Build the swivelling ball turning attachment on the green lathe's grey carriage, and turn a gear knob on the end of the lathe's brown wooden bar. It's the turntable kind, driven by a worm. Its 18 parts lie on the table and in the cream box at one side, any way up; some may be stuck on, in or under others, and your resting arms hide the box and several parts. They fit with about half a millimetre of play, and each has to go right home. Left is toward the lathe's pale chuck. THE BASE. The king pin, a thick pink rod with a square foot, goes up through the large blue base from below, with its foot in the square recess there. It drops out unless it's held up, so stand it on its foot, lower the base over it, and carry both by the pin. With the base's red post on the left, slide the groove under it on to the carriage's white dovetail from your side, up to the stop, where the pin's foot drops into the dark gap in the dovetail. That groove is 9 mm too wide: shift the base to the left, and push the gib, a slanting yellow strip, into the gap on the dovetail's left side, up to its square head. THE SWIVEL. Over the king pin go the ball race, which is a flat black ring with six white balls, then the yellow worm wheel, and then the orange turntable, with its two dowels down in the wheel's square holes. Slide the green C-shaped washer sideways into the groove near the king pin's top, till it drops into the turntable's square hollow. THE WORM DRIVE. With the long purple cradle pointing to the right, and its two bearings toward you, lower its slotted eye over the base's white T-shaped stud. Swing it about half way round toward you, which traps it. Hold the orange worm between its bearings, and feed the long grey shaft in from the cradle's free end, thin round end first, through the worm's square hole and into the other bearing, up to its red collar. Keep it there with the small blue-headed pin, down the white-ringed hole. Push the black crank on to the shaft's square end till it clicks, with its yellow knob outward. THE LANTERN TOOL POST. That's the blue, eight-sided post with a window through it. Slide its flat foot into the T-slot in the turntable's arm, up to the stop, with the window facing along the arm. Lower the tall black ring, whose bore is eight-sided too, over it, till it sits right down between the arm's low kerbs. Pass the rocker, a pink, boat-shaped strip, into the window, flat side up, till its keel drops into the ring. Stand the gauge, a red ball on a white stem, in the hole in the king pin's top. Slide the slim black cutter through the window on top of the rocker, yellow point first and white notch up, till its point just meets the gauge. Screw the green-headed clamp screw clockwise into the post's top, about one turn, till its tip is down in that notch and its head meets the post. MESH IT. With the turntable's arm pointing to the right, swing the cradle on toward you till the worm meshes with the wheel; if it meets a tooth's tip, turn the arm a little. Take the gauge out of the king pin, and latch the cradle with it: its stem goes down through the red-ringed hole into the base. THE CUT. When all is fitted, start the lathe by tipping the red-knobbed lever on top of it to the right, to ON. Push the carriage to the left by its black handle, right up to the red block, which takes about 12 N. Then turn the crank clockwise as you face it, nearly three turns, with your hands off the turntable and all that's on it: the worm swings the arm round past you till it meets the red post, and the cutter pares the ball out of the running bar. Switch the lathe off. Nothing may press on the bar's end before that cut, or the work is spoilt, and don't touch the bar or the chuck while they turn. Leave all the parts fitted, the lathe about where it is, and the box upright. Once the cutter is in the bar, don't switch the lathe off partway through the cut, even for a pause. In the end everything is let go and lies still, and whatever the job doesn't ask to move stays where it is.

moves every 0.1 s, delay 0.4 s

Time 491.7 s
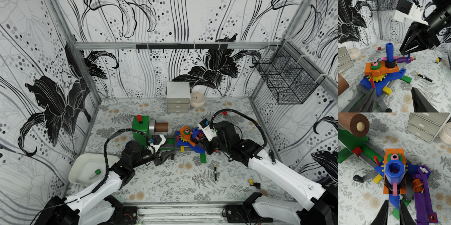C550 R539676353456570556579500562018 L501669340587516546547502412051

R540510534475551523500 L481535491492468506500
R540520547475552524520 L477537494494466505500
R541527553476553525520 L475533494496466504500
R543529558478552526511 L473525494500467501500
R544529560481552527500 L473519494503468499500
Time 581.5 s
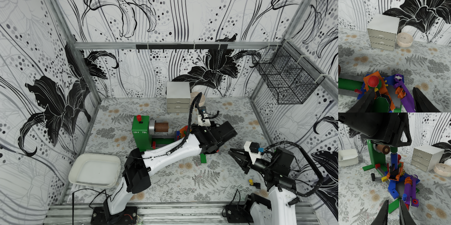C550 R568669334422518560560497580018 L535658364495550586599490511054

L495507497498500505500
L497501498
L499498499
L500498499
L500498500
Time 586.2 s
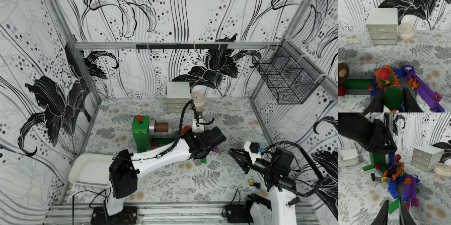C550 R568669334422518560560497580018 L530664361504553584600501495025

L513503503500531500490
L513503502500532500490
L513503502500532499490
L512503501501532499490
L512503501501532499490
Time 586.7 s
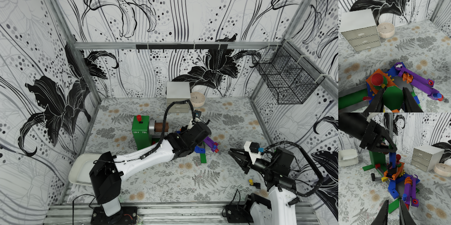C550 R568669334422518560560497580018 L530664361532554578593500462025

L511503500501532499490
L511503499501532499490
L510503498501532499490
L509503498501532498490
L509503498501533498490
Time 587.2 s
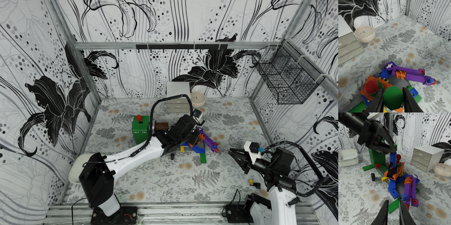C550 R568669334422518560560497580018 L531664361556555562574500433025

L510504498501533498490
L511504498500533499490
L510504498500533499490
L509504498500533498490
L508504497500533498490
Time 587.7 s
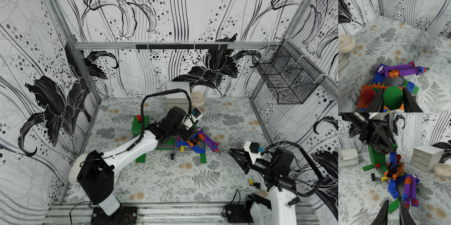C550 R568669334422518560560497580018 L530664361572555542550500414025

L506504496500533498490
L505505496500533497490
L504505495499533497490
L503505495499533496490
L501504495498532496490
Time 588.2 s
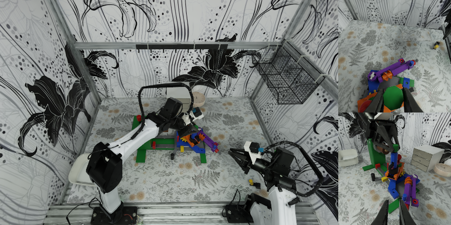C550 R568669334422518560560497580018 L531664361582556512514500401025

L499504494498532496490
L498504493497524496490
L496504493497516495490
L495503493496509495490
L497503496495505495490
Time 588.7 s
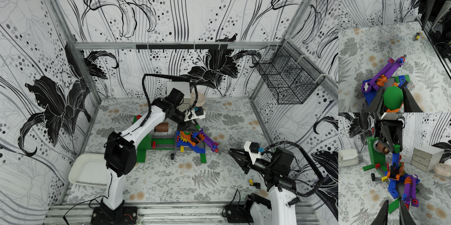C550 R568669334422518560560497580018 L533665361580558483479500402025

L499503499494502496490
L500503500493501496490
L500503500493501497490
L501503500494501497490
L502502499496501498490
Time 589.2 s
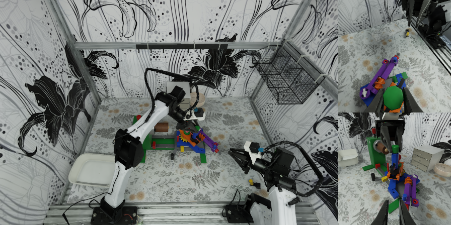C550 R568669334422518560560497580018 L532665360577558472463504407025

L503502498
L503502498
L502502499
L502501499
L501502499
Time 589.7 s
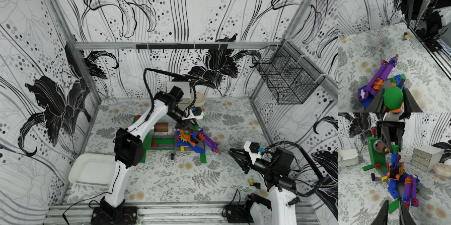C550 R568669334422518560560497580018 L531665361578554469463501407025

hold
hold
L500501500
hold
L500501500500500500530
L500501500500500500530
L500501500500500500522
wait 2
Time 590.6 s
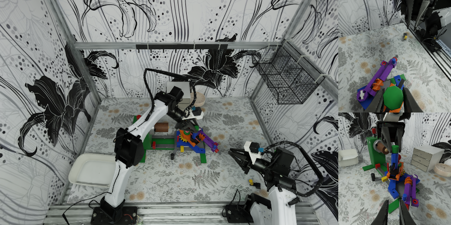C550 R568669334422518560560497580018 L531665360578553468463500407029

hold
hold
hold
L500498500500497499500
L500497501500493499500
L500492501501483499500
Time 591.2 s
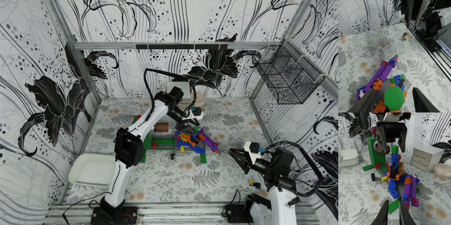C550 R568669334422518560560497580018 L531665360578553468463500407054

L502476502506475497500
L504464506510463496500
L507463512510453496500
L509466520510442495500
L508467525509435494500
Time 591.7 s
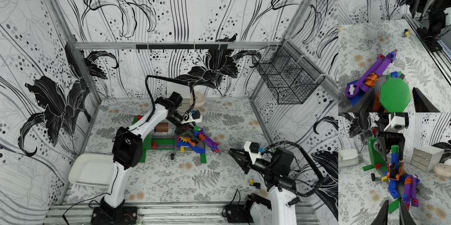C550 R568669334422518560560497580018 L530673359578555471471491405054

L505467527508428493500
L500467527508424492500
L494468527508422492500
L488469526509421491500
L484471524509425491500
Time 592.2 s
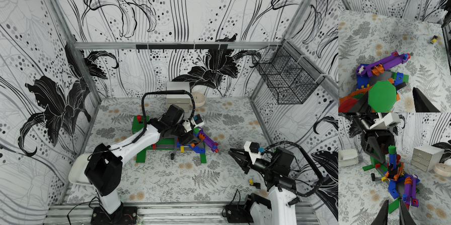C550 R568669334422518560560497580018 L532671355577561519526497403054

L482476521508429493500
L479481515508438494500
L478483510508446496500
L477485505508459498500
L478487502507469499500
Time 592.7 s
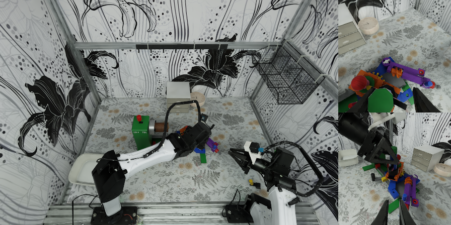C550 R568669334422518560560497580018 L537669359536560572589502454054

L479487499506480500500
L482487500506488501500
L486486501506492502500
L489485503507495502500
L492485503507496501500
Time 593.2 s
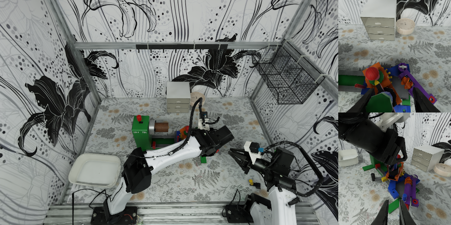C550 R568669334422518560560497580018 L536669362496558582600500505054

L493485504507496501500
L494486503506497501500
L496488502505498501500
L498490501504499500500
L499494501
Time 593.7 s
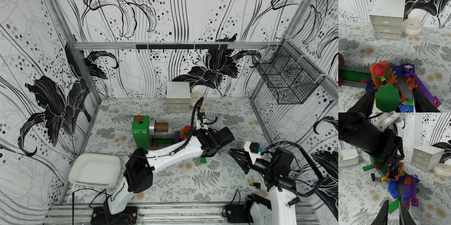C550 R568669334422518560560497580018 L533668362491557581599500511054

L500496500
L500497500
L500497500
L500498500
L501498500
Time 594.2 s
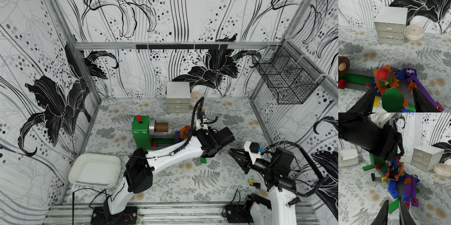C550 R568669334422518560560497580018 L532666363488553584599502513054

L500498500
L500498500
hold
hold
hold
hold
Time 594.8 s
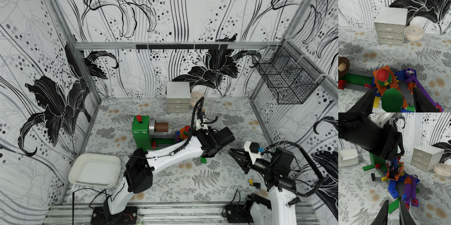C550 R568669334422518560560497580018 L532666363488553584599501514054

hold
hold
hold
L500502500
L499502499
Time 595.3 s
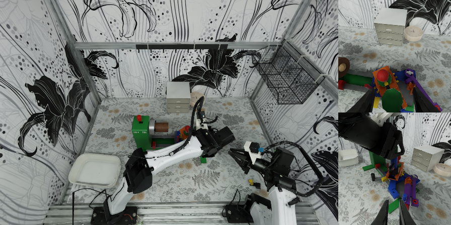C550 R568669334422518560560497580018 L532665363488552584599500514054

L499502497
L498502497
L499502498
hold
hold
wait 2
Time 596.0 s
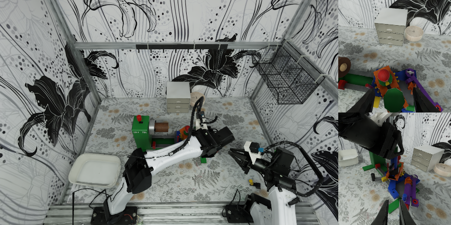C550 R568669334422518560560497580018 L532665362488552584599500514054

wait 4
L501500499499500500460
L501500499500500500460
L500499500500500500474
L500499500500500500486
L500499500500500500486
L500499500500500500486
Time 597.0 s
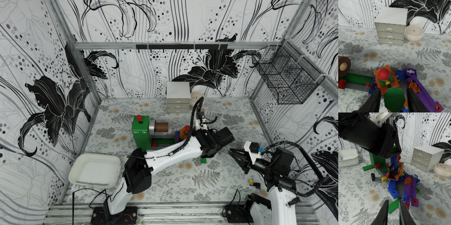C550 R568669334422518560560497580018 L532665362488553584599501513031

L500500501500508500490
L500501501500515500490
L501500501500522500490
L506500503500526500490
L511501505500529500490
L513501506501530500490
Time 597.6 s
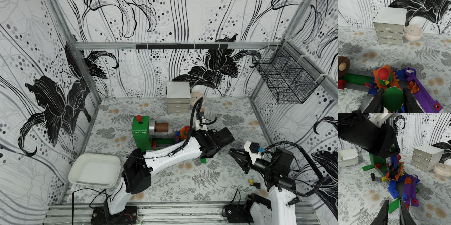C550 R568669334422518560560497580018 L532666362489553584599500512025

L514501505501531500490
L514501505502531501490
L514501504502531501490
L514501503502531500490
L513501502502532500490
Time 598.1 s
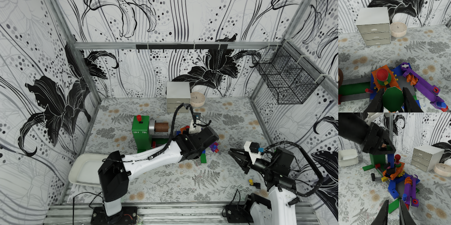C550 R568669334422518560560497580018 L529665360516554583598499481025

L513501501502532499490
L513501501502532499490
L512501500503532499490
L512501500503532499490
L510501499503532499490
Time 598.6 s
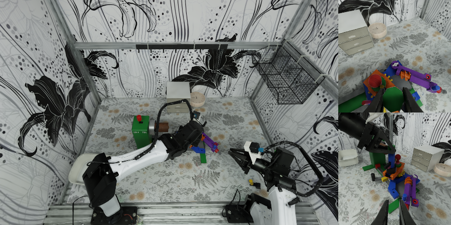C550 R568669334422518560560497580018 L530666361543554572586500449025

L509502499503532499490
L509501498504532499490
L509502498504532499490
L510502499504532498490
L511502500503533498490
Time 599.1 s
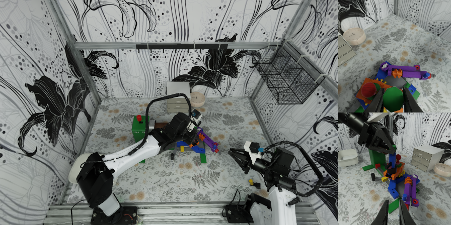C550 R568669334422518560560497580018 L530666361563555555566498425025

L510502499503533498490
L509502499503533498490
L507503498502532498490
L506503497502532498490
L505503497502532498490
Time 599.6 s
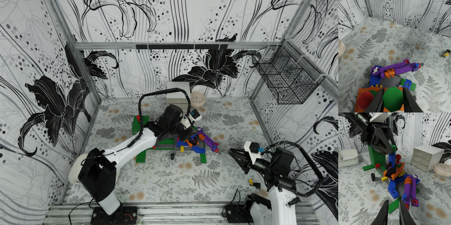C550 R568669334422518560560497580018 L530666360579554528534498406025

L504503496502533497490
L502503496501533497490
L500504495501532496490
L499504494501532495490
L500504494501525494490
